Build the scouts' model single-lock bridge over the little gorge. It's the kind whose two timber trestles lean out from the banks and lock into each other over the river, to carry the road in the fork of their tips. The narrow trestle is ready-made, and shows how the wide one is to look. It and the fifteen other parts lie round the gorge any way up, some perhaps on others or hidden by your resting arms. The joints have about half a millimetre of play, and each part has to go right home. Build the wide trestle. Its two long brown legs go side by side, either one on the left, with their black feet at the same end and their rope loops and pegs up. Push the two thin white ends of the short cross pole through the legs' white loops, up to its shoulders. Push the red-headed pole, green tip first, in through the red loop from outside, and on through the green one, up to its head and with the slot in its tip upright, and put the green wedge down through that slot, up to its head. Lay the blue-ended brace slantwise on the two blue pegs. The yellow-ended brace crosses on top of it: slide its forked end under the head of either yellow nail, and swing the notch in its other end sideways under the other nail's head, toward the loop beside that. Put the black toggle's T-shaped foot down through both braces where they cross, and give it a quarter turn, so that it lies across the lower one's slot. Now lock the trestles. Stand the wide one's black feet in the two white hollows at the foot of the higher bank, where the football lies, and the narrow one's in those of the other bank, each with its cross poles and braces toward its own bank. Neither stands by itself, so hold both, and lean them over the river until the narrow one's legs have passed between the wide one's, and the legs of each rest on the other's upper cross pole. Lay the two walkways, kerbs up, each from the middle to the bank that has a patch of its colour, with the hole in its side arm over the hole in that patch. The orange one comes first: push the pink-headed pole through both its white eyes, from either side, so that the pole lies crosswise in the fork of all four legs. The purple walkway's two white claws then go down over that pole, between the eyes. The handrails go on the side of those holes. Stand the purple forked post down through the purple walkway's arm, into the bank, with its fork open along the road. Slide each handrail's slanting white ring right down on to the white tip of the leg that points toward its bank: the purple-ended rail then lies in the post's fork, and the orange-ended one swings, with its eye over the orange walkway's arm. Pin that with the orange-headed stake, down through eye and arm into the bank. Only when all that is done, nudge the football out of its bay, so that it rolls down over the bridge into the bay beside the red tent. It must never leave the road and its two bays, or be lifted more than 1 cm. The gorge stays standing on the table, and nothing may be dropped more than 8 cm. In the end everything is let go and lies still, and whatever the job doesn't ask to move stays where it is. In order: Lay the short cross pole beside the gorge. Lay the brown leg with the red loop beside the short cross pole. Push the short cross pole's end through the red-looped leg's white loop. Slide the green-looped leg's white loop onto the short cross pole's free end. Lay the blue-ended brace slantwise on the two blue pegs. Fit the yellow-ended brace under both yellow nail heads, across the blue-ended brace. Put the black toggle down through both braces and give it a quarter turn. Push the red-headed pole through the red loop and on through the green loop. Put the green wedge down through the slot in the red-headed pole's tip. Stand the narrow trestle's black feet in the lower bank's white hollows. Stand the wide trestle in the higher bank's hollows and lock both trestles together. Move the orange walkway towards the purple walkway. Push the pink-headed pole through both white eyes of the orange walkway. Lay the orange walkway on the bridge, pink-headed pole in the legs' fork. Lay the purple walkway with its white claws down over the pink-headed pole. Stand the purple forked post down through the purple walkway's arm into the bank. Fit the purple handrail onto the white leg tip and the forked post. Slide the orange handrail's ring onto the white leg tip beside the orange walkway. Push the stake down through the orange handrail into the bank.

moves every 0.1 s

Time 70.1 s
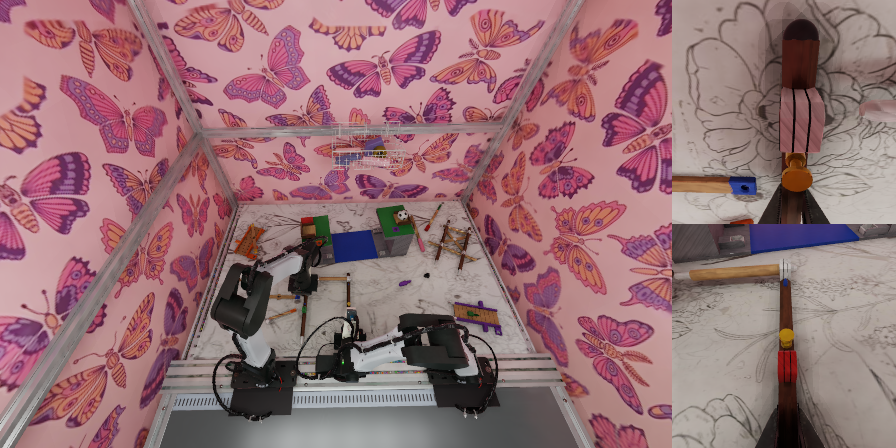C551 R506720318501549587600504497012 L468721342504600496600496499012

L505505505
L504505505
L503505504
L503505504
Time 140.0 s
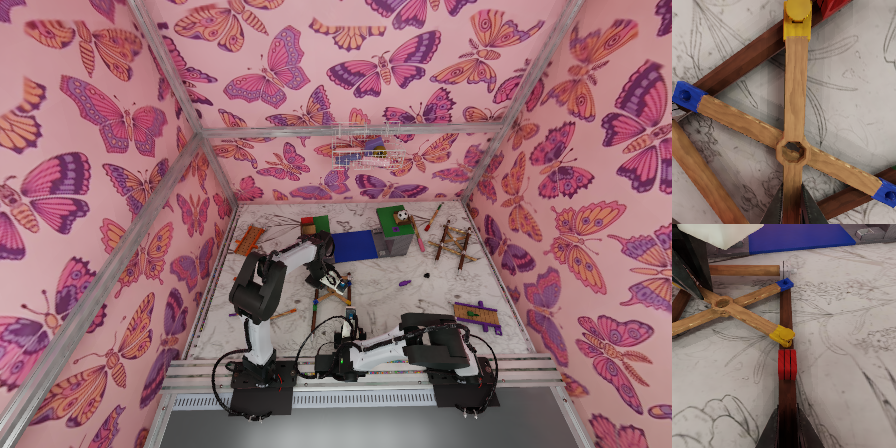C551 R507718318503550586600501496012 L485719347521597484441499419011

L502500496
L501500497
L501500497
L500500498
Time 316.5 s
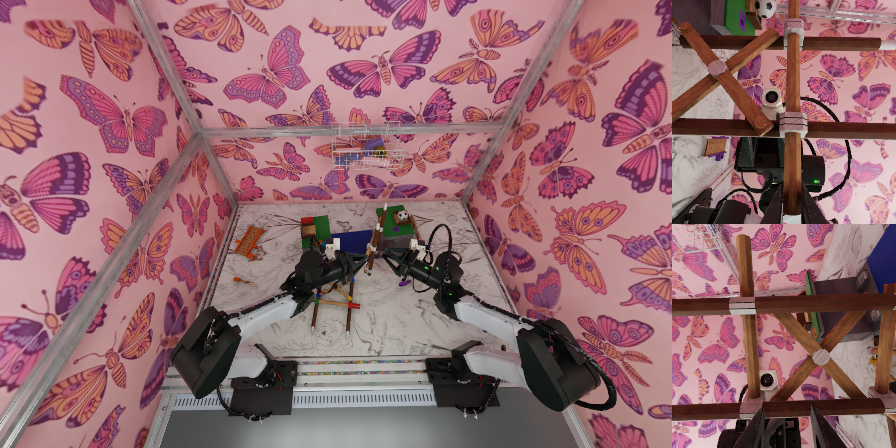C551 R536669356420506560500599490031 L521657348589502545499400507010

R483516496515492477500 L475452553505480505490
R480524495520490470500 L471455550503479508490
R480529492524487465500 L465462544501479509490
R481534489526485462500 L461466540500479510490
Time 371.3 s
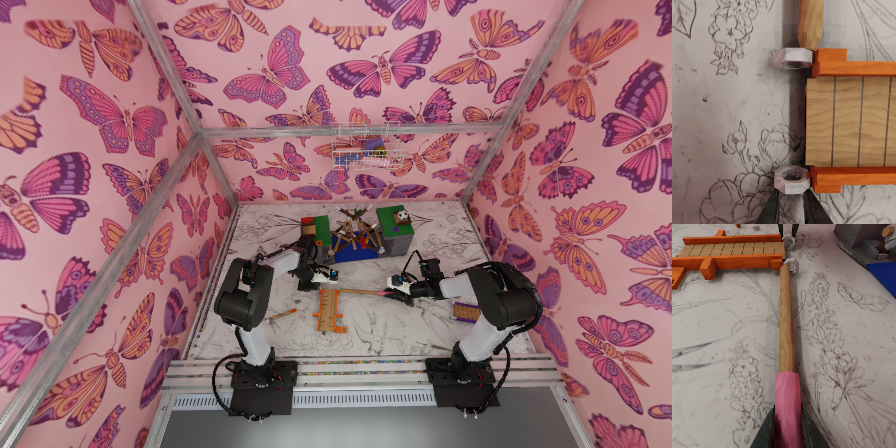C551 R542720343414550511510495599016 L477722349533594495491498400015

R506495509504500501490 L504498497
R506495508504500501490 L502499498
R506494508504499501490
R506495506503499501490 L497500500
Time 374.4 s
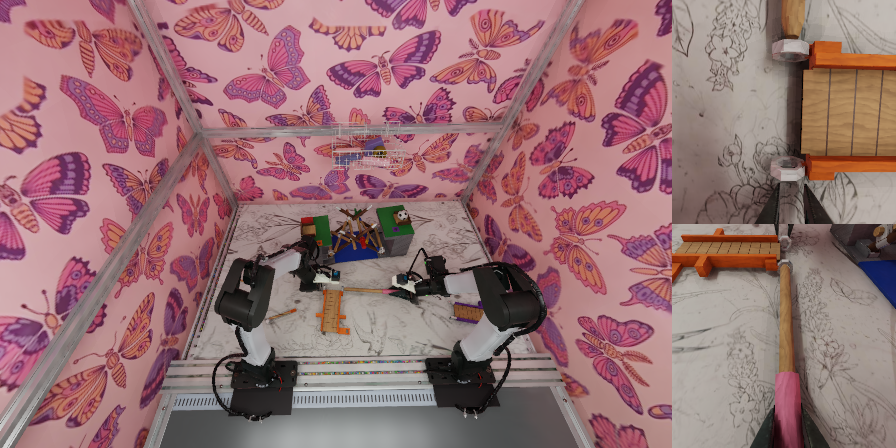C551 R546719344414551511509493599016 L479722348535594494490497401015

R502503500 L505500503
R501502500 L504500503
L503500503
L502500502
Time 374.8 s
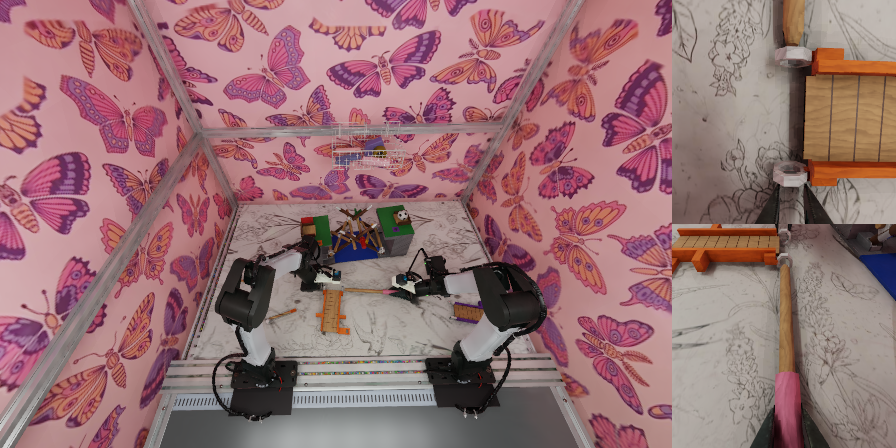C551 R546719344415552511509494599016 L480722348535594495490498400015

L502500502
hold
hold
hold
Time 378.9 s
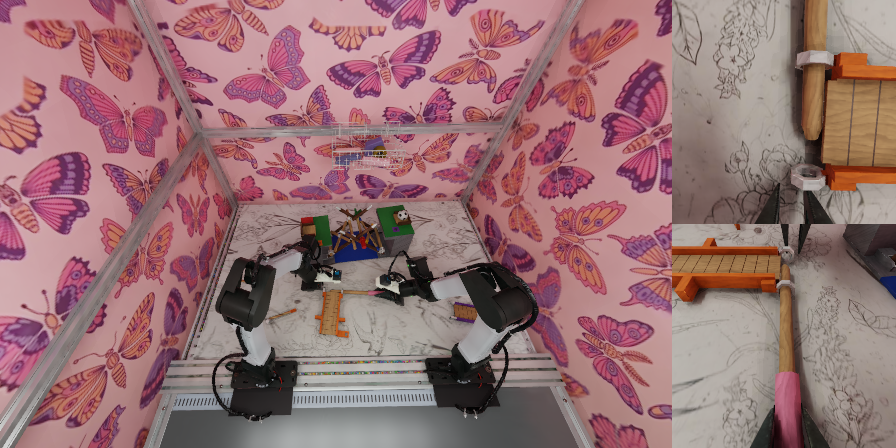C551 R532719343415552509508495600016 L481722349535594495490498400015

R490498510
R490499510
R492499510
R495499511
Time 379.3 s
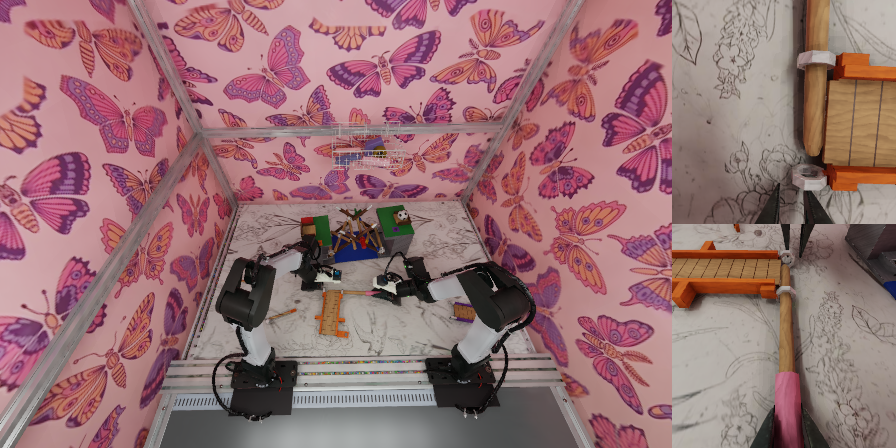C551 R530719343415552509508495600016 L481722349535593495490498400015

R497498510
R498498510
R498498510
R498498510
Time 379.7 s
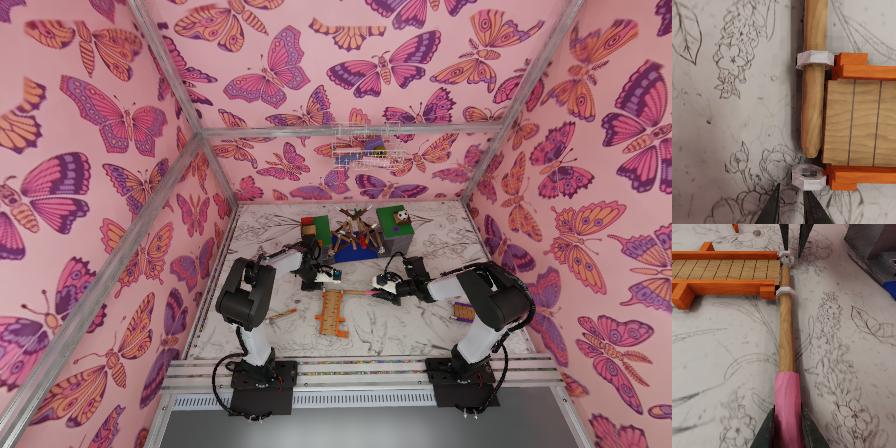C551 R530719344415552510508495600016 L481722349535593495490498400015

R498498509
R499499507
R499499504
R500499502
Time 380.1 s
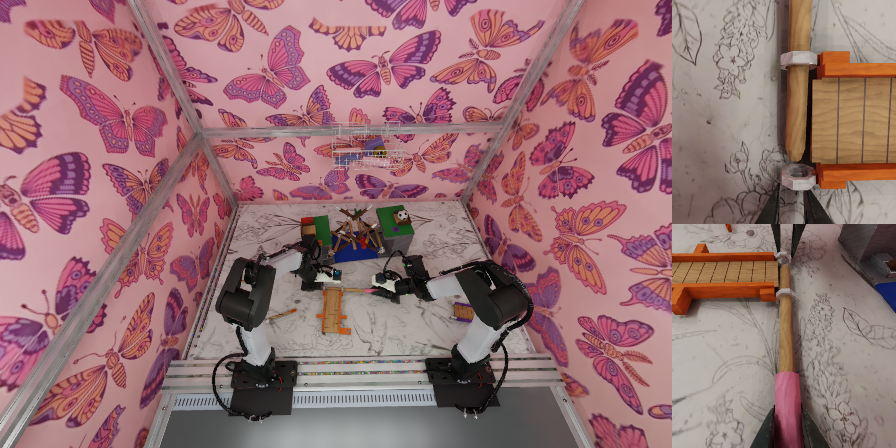C551 R529719345416553511509493599016 L481722349535593495490498400015

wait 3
R497498501
R495498502
R493498502
R491499501
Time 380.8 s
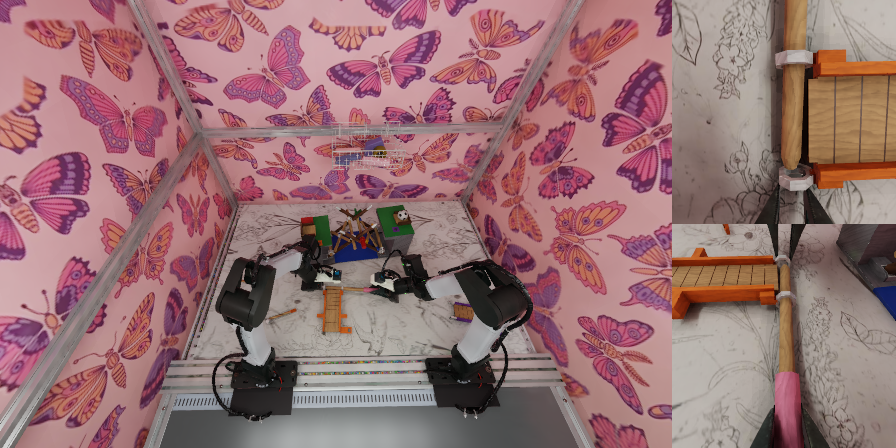C551 R528719346416553512509493599016 L481722349535593495490498400015

R491499500
R491499500
R490499501
R487499502
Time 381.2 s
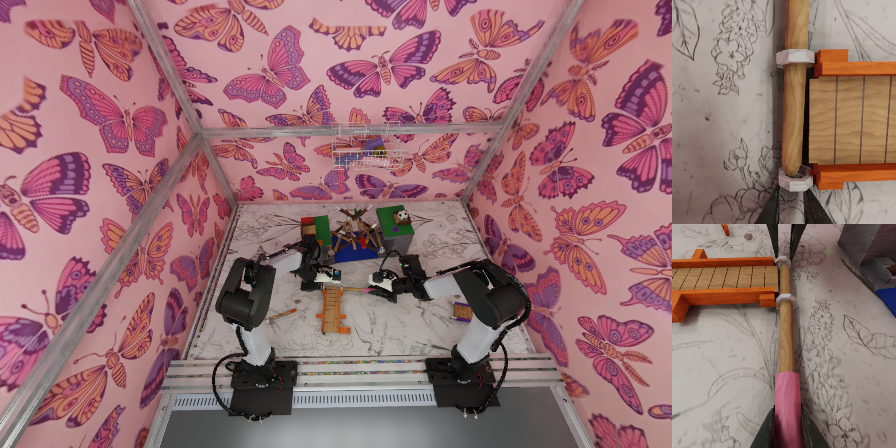C551 R527719346416553511509494599016 L480722349534594495491498400015

R484499502
R482498502 L504499499
R485497502 L506499499
R485497503 L506499500
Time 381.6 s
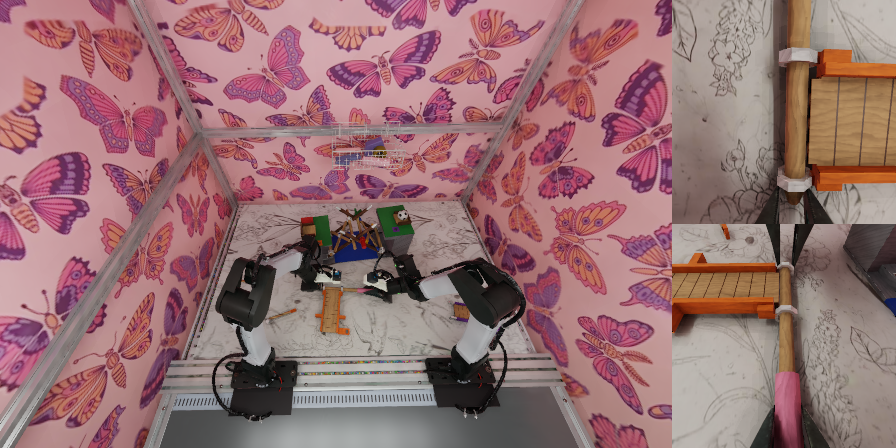C551 R522719346416553511508493599016 L481722348535593494490497401015

R490498503 L501500501
R491499503 L496501502
R491498502 L495501502
R491498502 L494502501
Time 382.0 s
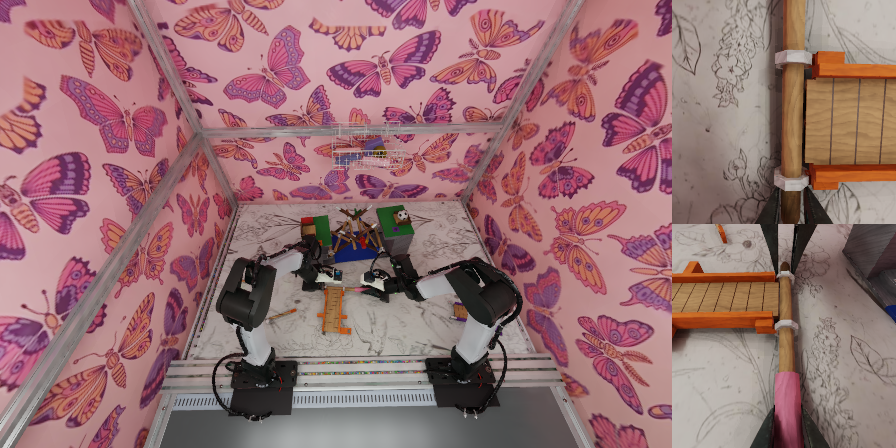C551 R520719346416553511509493599016 L482722348537593494489498401015

R491499502 L495502501
R493499501 L496501500
R496499501 L496501500
R498499501 L496501500
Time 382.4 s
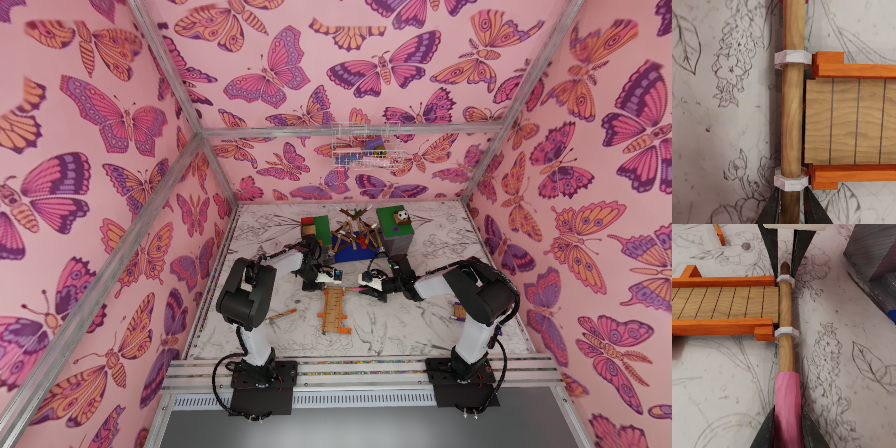C551 R518719347416553511509493599016 L482722348537593494489498401015

R498499501 L496502500
R498499501 L497501500
L497501500
L498501499
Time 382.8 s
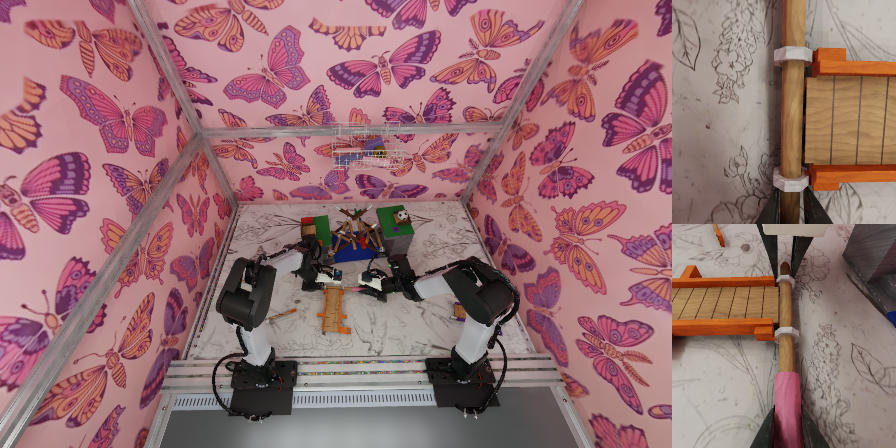C551 R518719347416553511509493599016 L481722349535593495490498401015

hold
hold
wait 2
R500499500500500501517 L500499500499500500509
R500499500500500501516 L500499500499500500509
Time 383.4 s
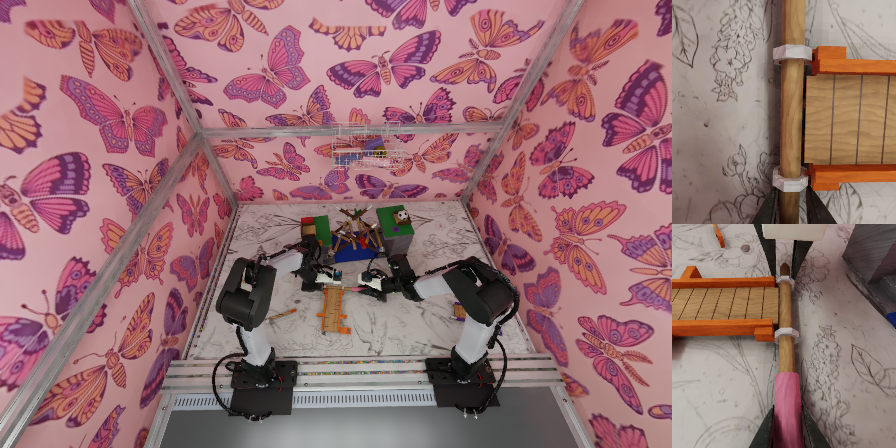C551 R518719347416552512509492599024 L481722348535593495490498401021

R500500500500500501515 L500499500499500500506
R501501498
R502502498
R502503497
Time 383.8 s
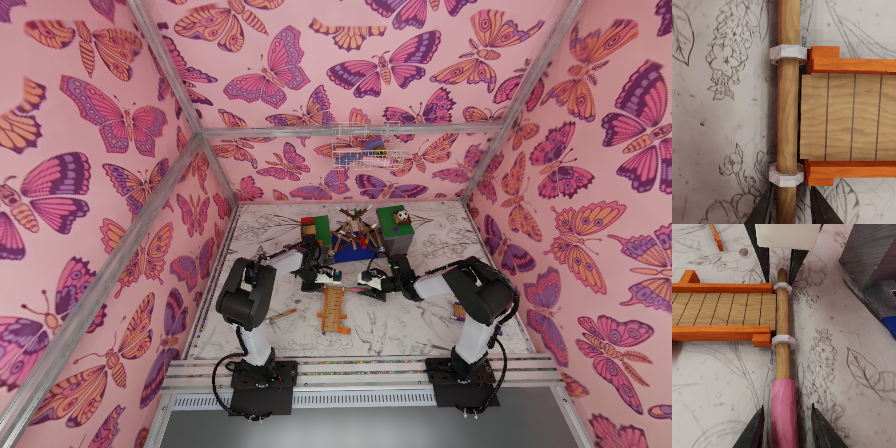C551 R517718348415551512509492599032 L481722348535594494490497401024

R502503497 L501499502
R501502497 L501499502
R501502497 L501499502
R501502497 L501500502
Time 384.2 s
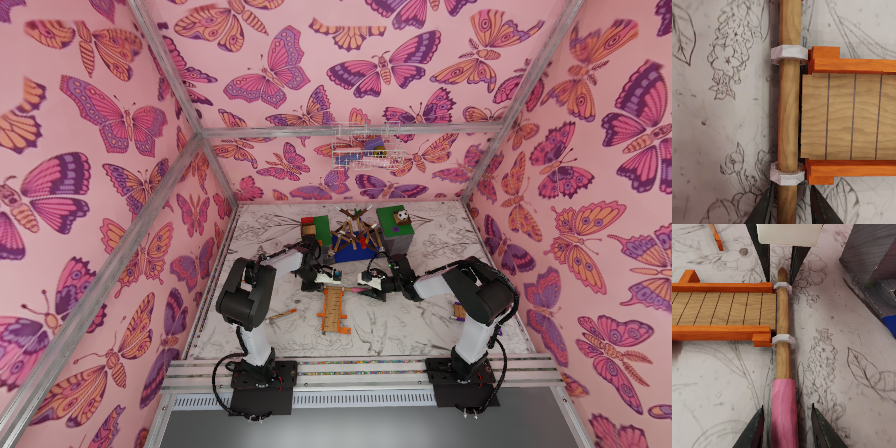C551 R517718347415552512509492599032 L481722348535594494490497401024

R501502497
R501502497
R501502497
R501502497
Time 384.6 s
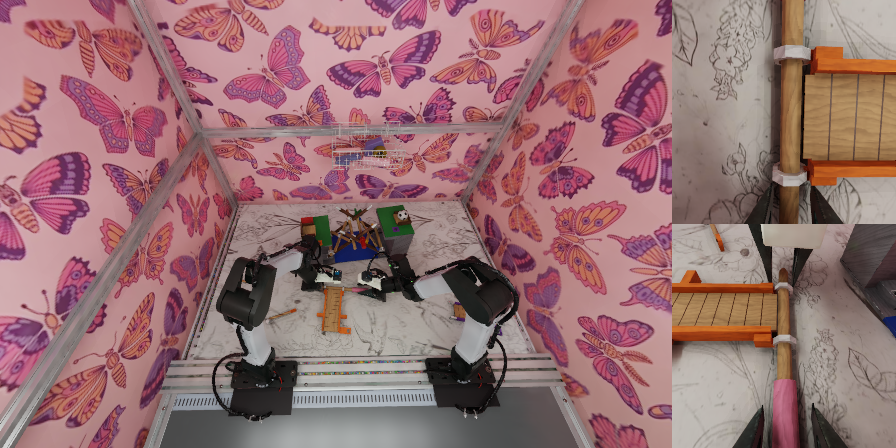C551 R517718347415551512509492599032 L481722348535594494490497401024

R501502497
R501502497
R501502498
hold
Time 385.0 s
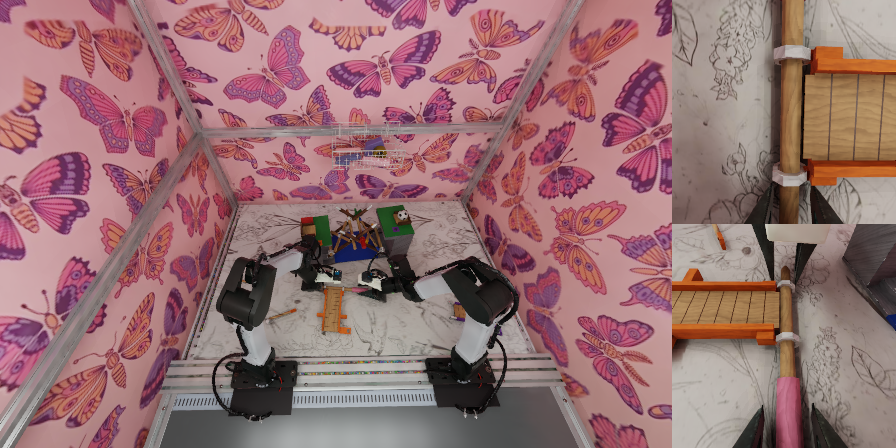C551 R517719347415552511509493599032 L481722348535594494490497401024

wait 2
R508496499 L497489502501499499500
R517492499500502499500 L493479505503498499500
R526485497 L489465504
R530475498 L488453502
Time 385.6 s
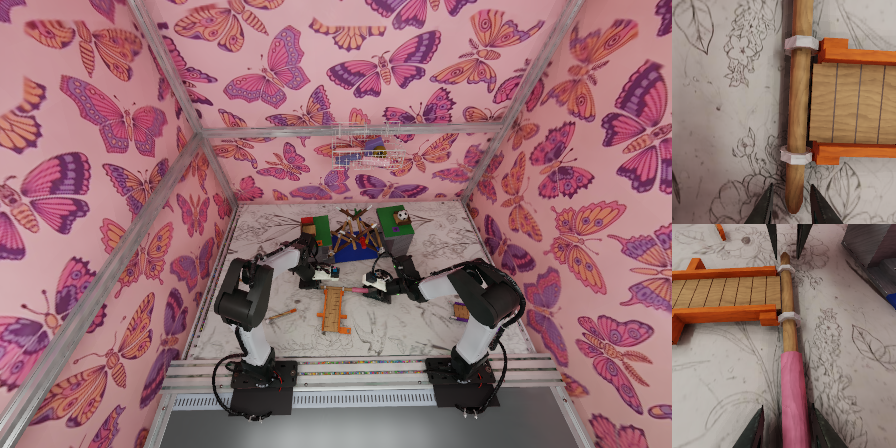C551 R523718346416554512512496599032 L478718350535594495493498400024

R513469479504498501500 L491440501503499497500
R495472457503495501500 L495434500502498496500
R477482443501495501500 L498427497501495493500
R468489447 L500421495500492490500
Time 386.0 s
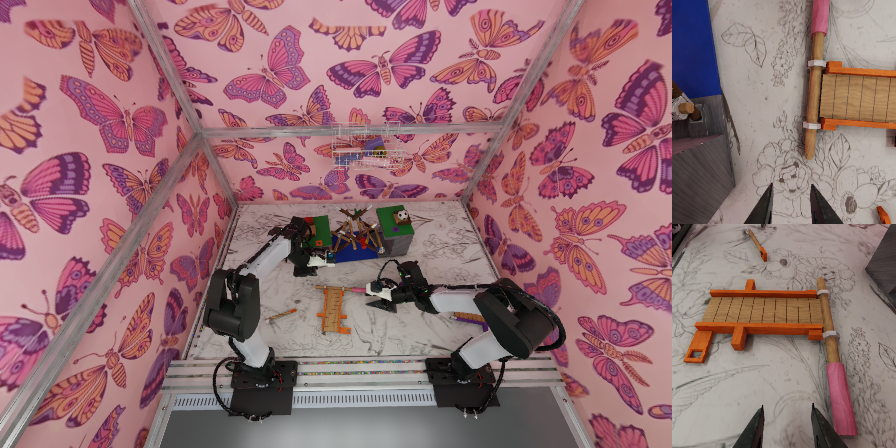C551 R522711330415552506504495600032 L477698354539592502496504400024

R468498465500504501500 L502417498500488484505
R469500479501507502500 L504415503499484480505
R473496496503509504500 L509429521497480474500
R475494504504510505500 L514443537495478469500
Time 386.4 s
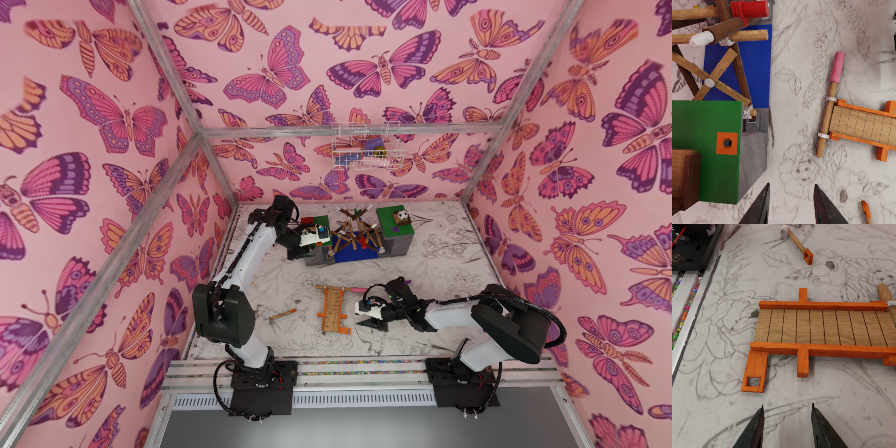C551 R513714318416554502502499600032 L477673361554583514514507401028

R483491511505509505500 L516462555494479465500
R489490513505508505500 L516477568494481462500
R494490514505506504500 L512485576496484461500
R496491512504505503500 L508483578499487460500
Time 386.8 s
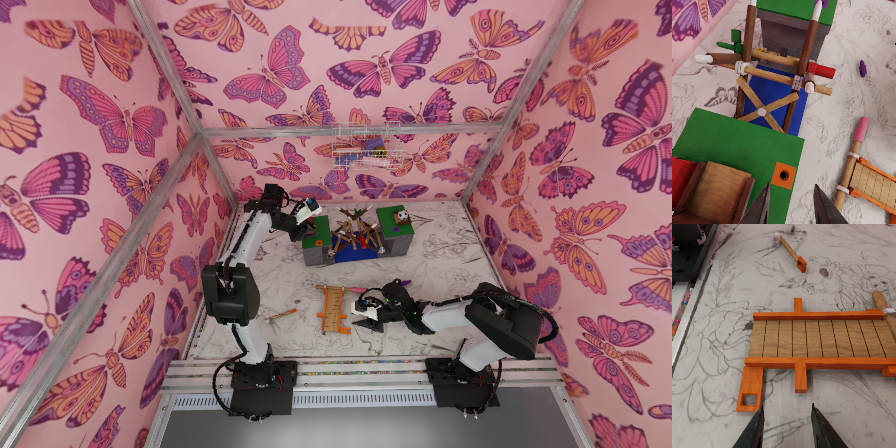C551 R510714318415552505505498600032 L478671381574564521536490407028

R496492510504504503500 L503474570502491462500
R496492510504504503500 L499468561504494465500
R497493508504503502500 L497459543505498471500
R498495506503502501500 L497454530506501476500
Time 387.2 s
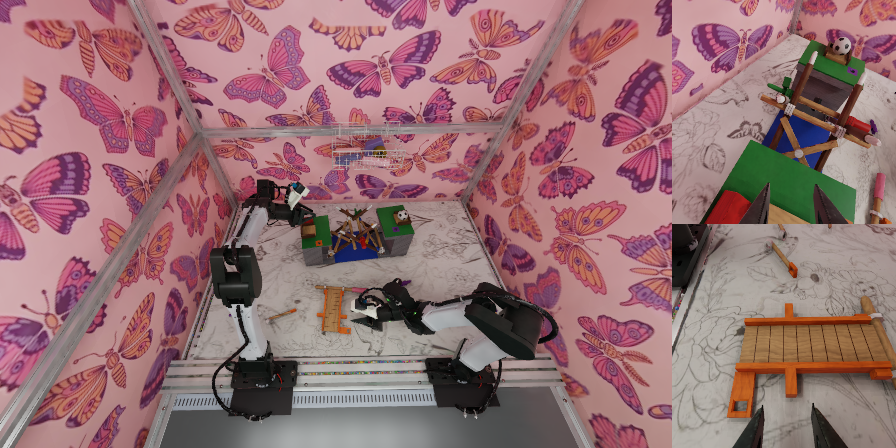C551 R510713320414551509508496600032 L476668400587540529541476412028

R499497503 L501461515506502483500
R498497501 L504471506506503489500
R498497500 L506483500504503494500
R498498500 L505487499504503496500
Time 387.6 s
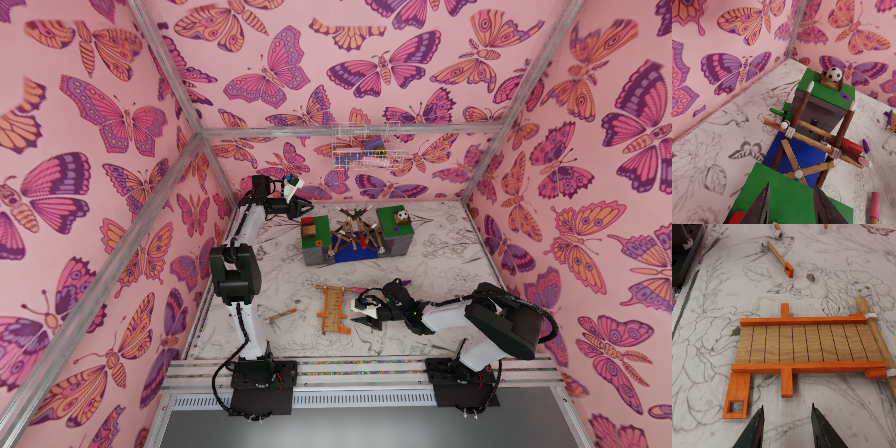C551 R510713321414551511509495599032 L476663403590531530538474411028

R499498500 L504489499504502497500
R499498500 L504490500504502497500
R499498500 L503491500503502498500
R499498500 L502494499
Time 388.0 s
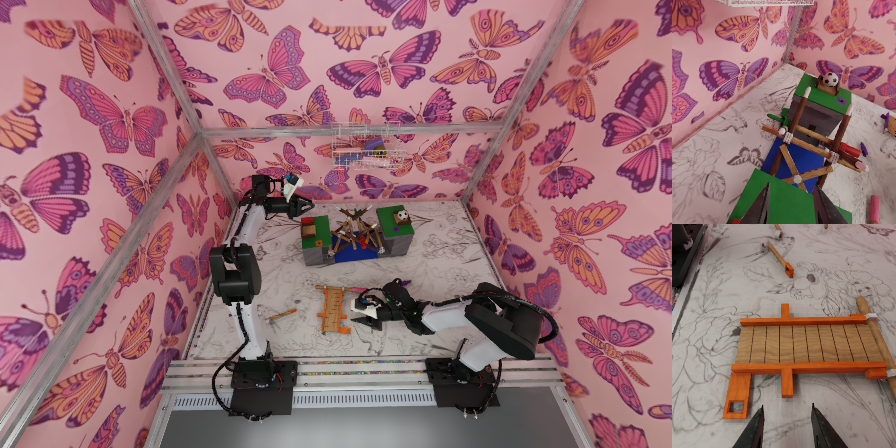C551 R510713321414551511509495599032 L476661403591529529537475411028

R499498500 L501496499
R499498500 L501497500
R499498500 L500497500
R499498500 L500497500
R499498500 L500497500
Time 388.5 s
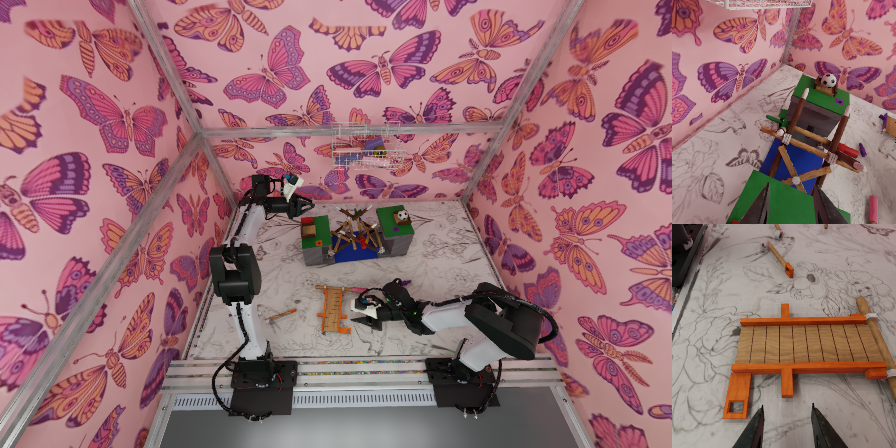C551 R510713321414551511509495599032 L476660403592528529536475410028

R499498500 L500498500
R499498500
R499498500
hold
R494502502
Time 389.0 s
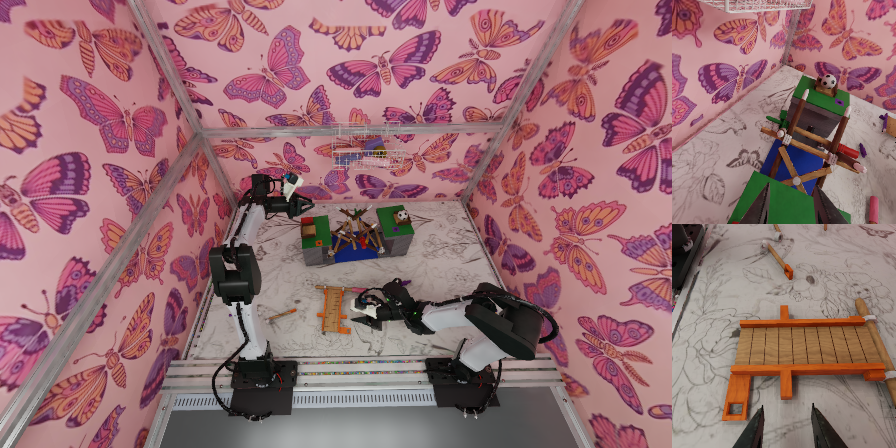C551 R509712321414550511509495599032 L476660403592528529536475410028

R488506503
R489507503
R491513503
R494515503
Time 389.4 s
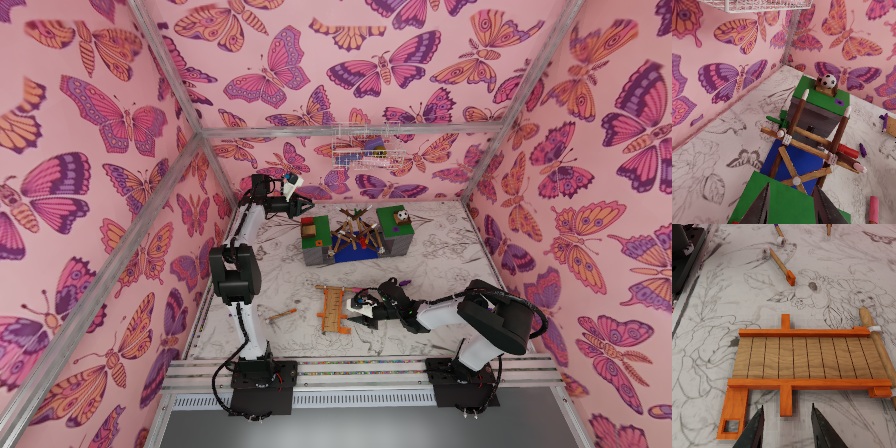C551 R506713321414549509507494600032 L476660403592528529536475410028

R493515503
R494514503
R496509503
R497510504
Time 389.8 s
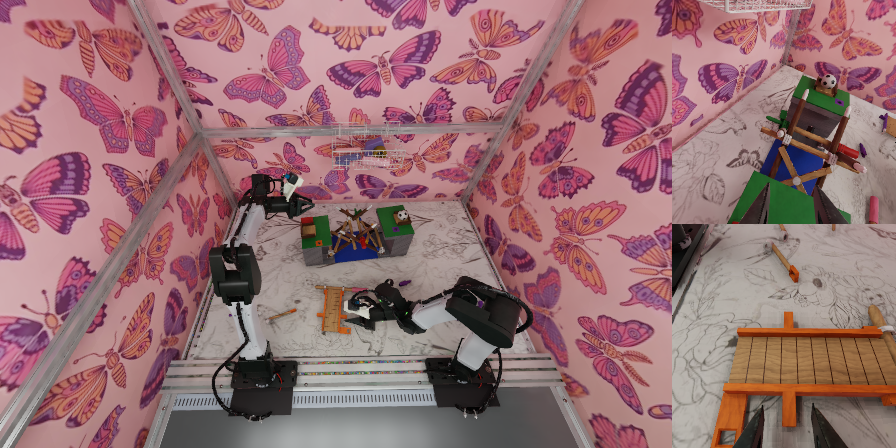C551 R504715321413549509507494600032 L476660403592528529536475410028

R497512503
R497515503
R498513502
R499509503
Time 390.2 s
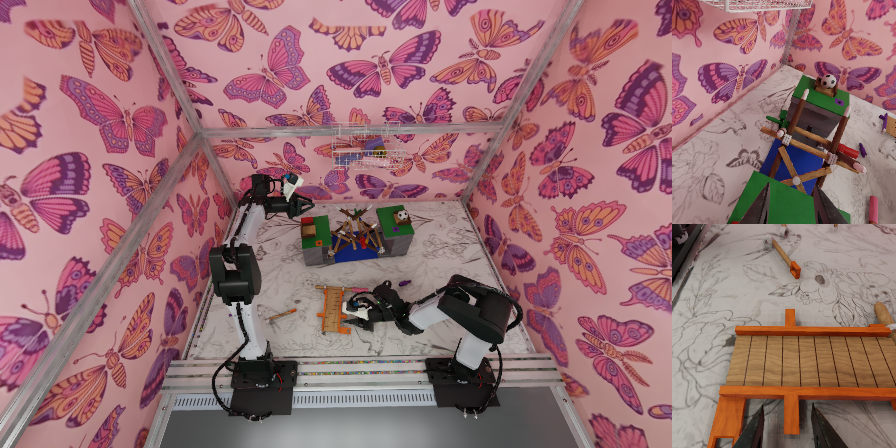C551 R503718321414549509507494600032 L476660403592528529536475410028

R500506503
R501507503
R502508502499502498500
R502509502499502498500
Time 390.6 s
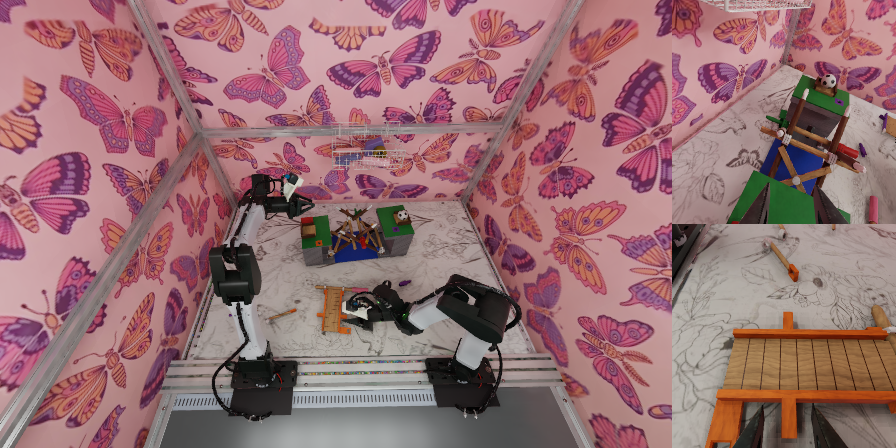C551 R502718322413549509507493600032 L476660403592528529536475410028

R502508501499502498500
R501505501
hold
hold
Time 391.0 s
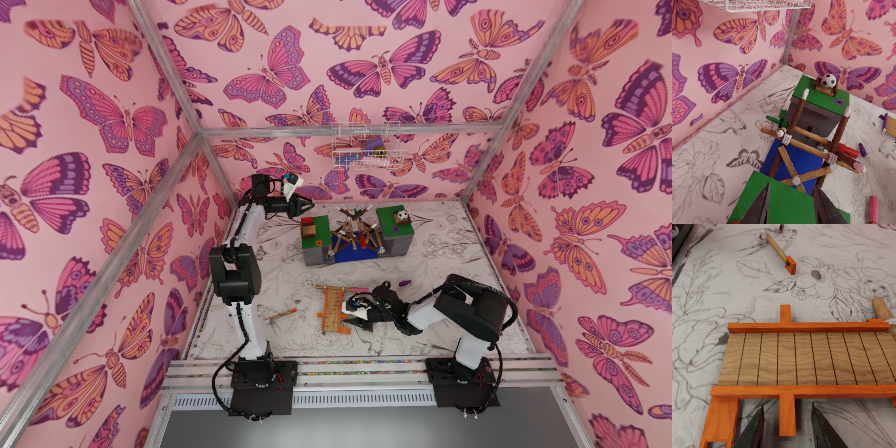C551 R503719322414550511509494599032 L476660403592528529536475410028

R501500500500500500468
R501501500500500500468
R501501499499500500486
R501501499500500500491
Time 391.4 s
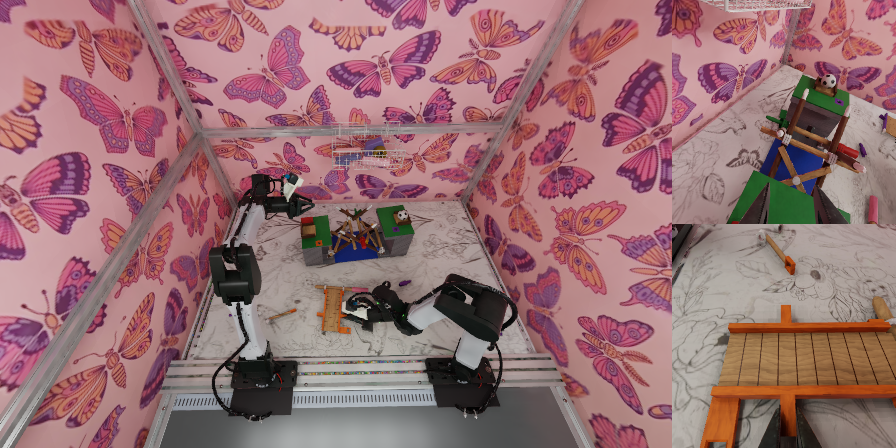C551 R503719322414550511509494599009 L476660403592528529536475410028

R501501499500500500491
R501501499500500500491
R499492500
R498484501501499501491
R499475501
R499468501
R498466501501499501491
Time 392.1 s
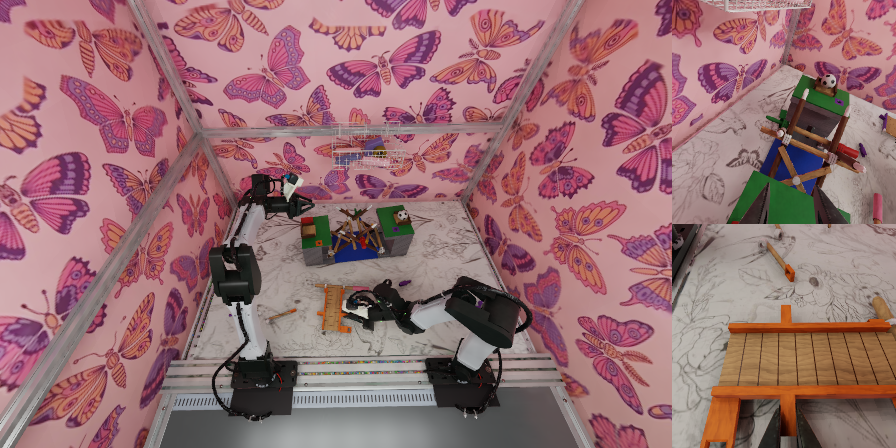C551 R503714322414550511509494599009 L476660403592528529536475410028

R499470500
R500482499
R501490499
R500493500
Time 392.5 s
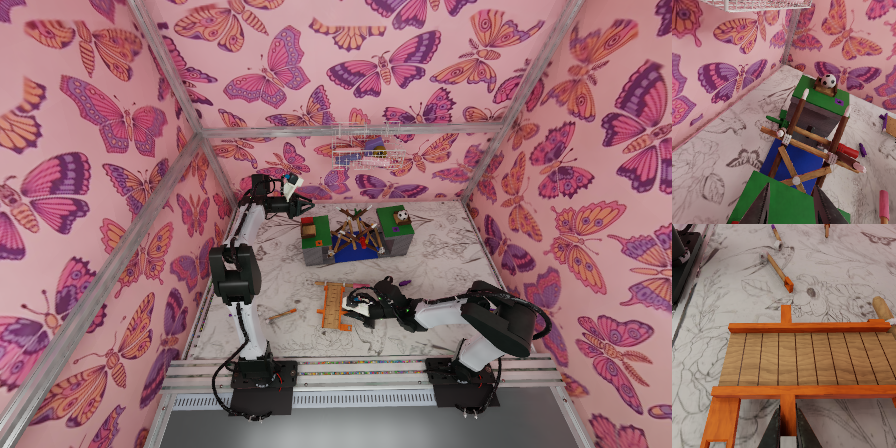C551 R503711322415551510509495599009 L476660403592528529536475410028

R498491501
R497489502
R496487502
R497487502
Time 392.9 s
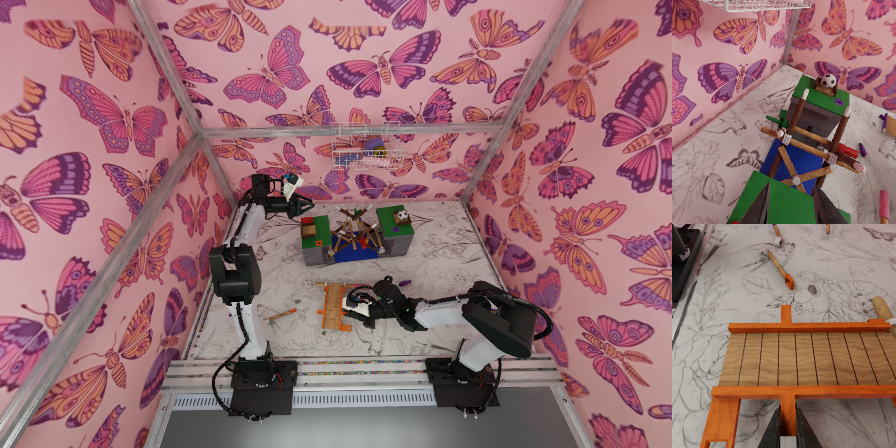C551 R503710322415552510509495599009 L476660403592528529536475410028

R497490502
R499495500
hold
R500501498
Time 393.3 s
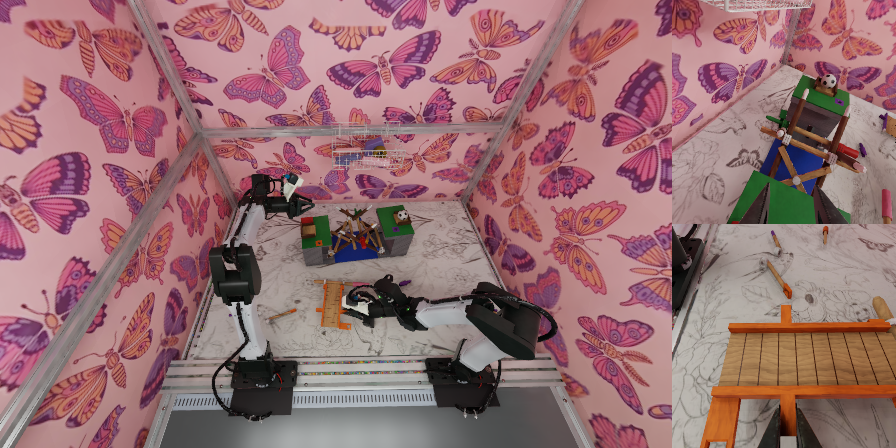C551 R503708322414550511509494599009 L476660403592528529536475410028

hold
hold
hold
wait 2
R504497489497494499490
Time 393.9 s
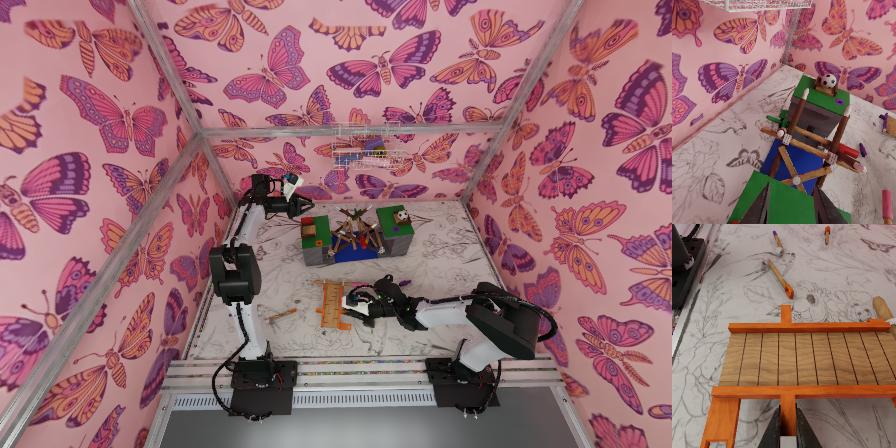C551 R503708321414550509508494600009 L476660403591528529536475410028

R508494478494488498490
R504472469487486499490
R498453467482487501490
R492437480480495502490
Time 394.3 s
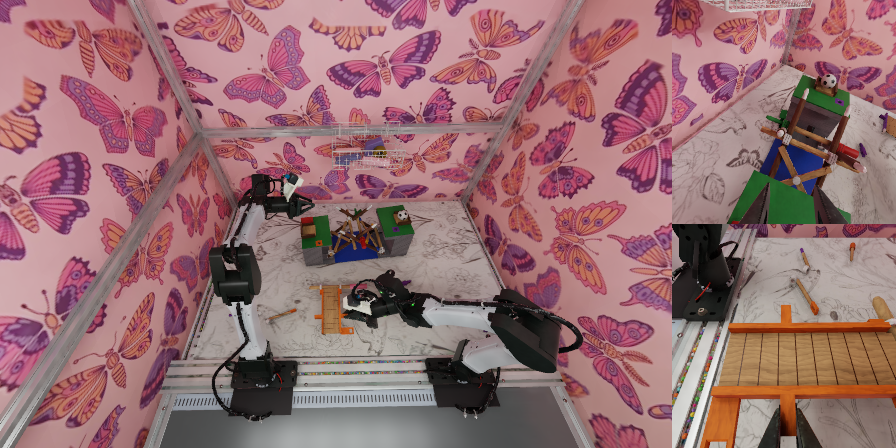C551 R502696316412547496496501600009 L476660403591528529536475410028

R491434492478504501491
R492440505478513498491
R493444514479519497491
R494450526481526496491
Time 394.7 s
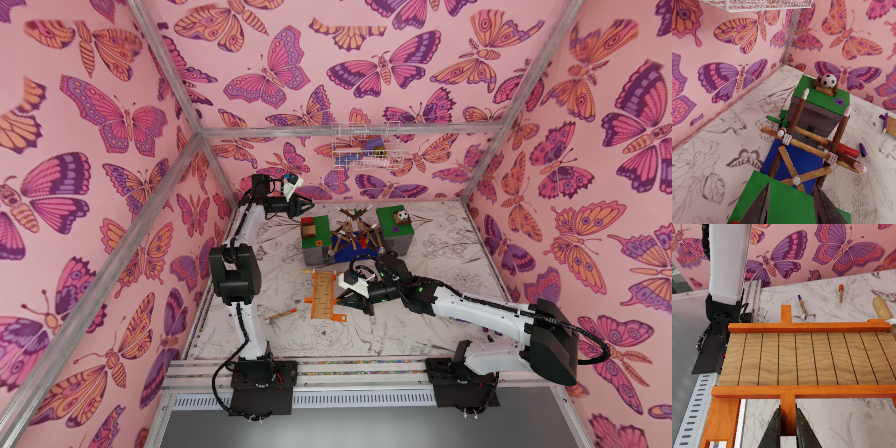C551 R497671318409541498504515599009 L476660403591528529536475410028

R495453537483531496491
R498453546486536497490
R501453553489540499490
R504458560491543500490
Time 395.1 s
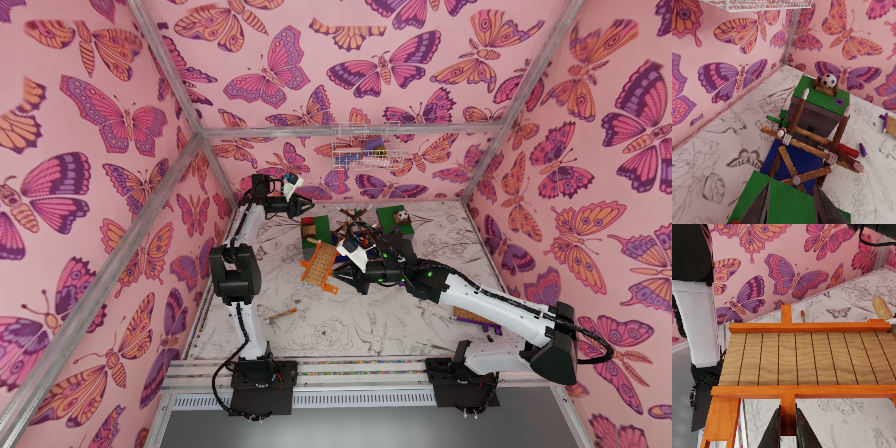C551 R495649330410538522533524591009 L476660403591528529536475410028

R507463565491546501490
R513470572493548501490
R519472576494550502490
R523480573496549501490
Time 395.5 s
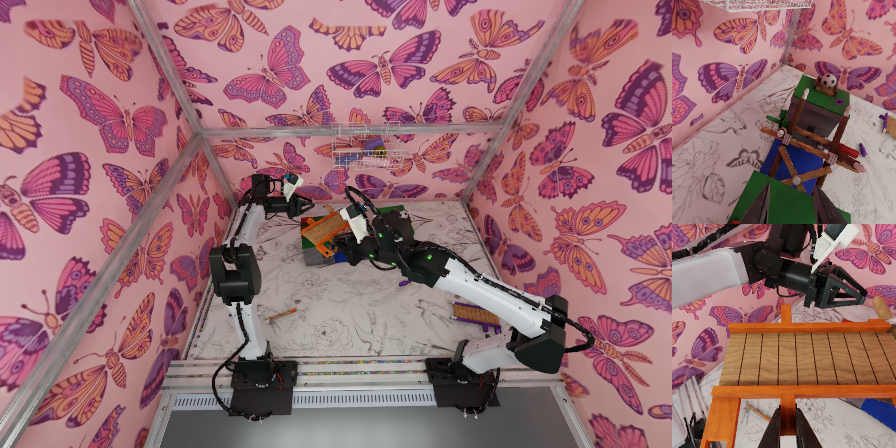C551 R495635348424536554565530570009 L476660403591528529536475410028

R524486568497547501490
R526496565499545500490
R526502563500544498490
R526513562500543496490
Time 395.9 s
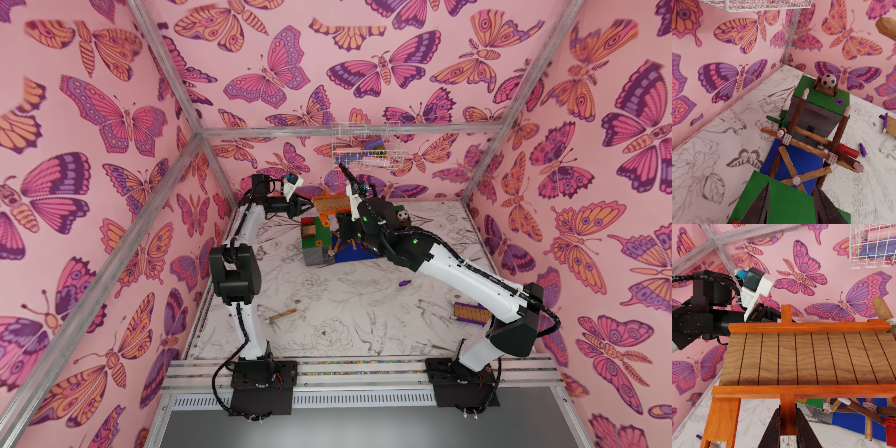C551 R499630366450536579586530541009 L476660403591528529536475410028

R524519561501542494490
R521533556500538491490
R517542551500533489490
R511551540499525486490
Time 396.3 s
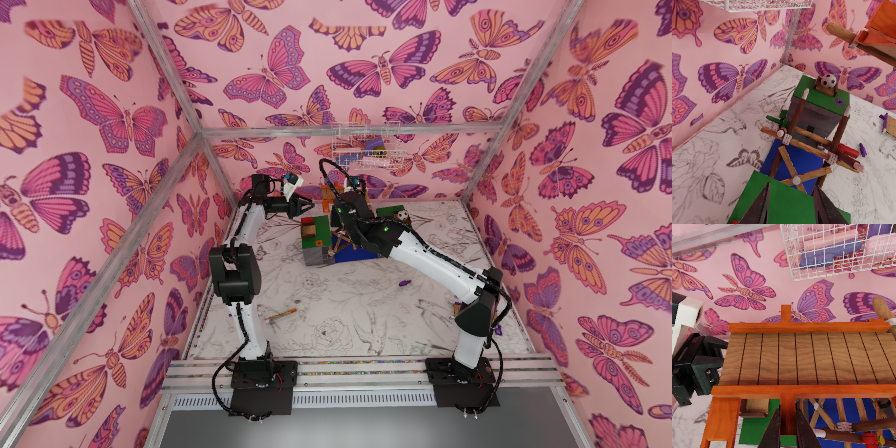C551 R500640381478540589596523513009 L476660403591528529536475410028

R505555532498519485490
R495558518497511485490
R488560509497506485490
R484556502497501485490
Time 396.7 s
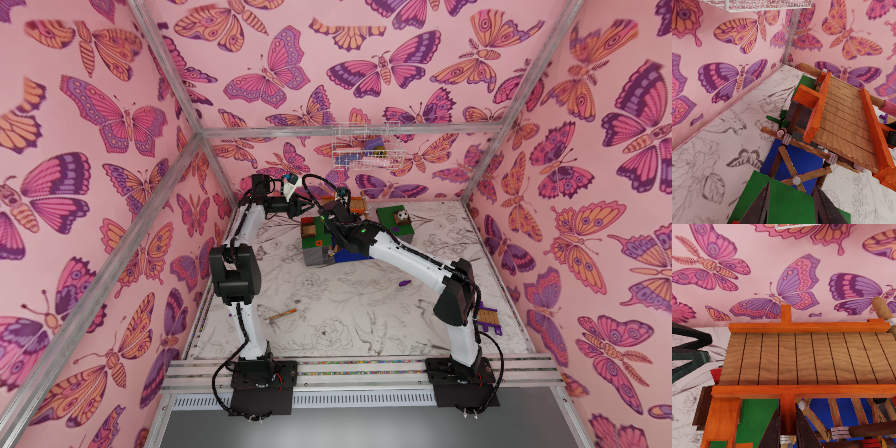C551 R497657387490546588599510506009 L476660403591528529536475410028

R482553498498498486490
R482548495499496486490
R484545495499495487490
R491539498500498491490
